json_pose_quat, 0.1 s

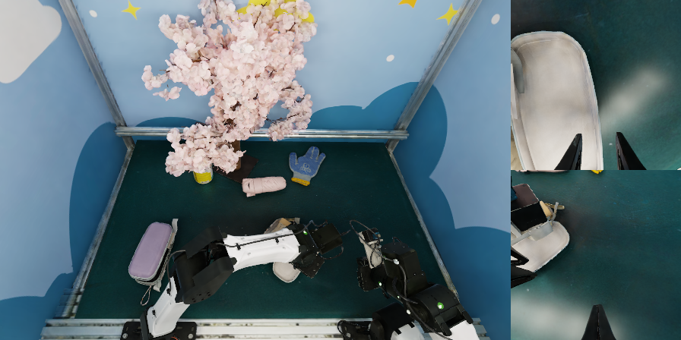R 163 -252 136, 65 17 -74, 26 -97 0, 0. L 191 -111 53, 19 -21 -96, -66 -75 3, 31. Camera -122 67 891, 63 -3 -78, -1 -100 3
{"right": {"position": [0.163, -0.252, 0.136], "rotation": [0.047, -0.925, -0.123, -0.355], "gripper": 0.000}, "left": {"position": [0.191, -0.111, 0.053], "rotation": [0.063, 0.927, -0.348, 0.127], "gripper": 0.031}}

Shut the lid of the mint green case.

{"right": {"rotation": [0.047, -0.925, -0.124, -0.356]}, "left": {"position": [0.199, -0.110, 0.042], "rotation": [0.051, 0.931, -0.330, 0.144], "gripper": 0.030}}
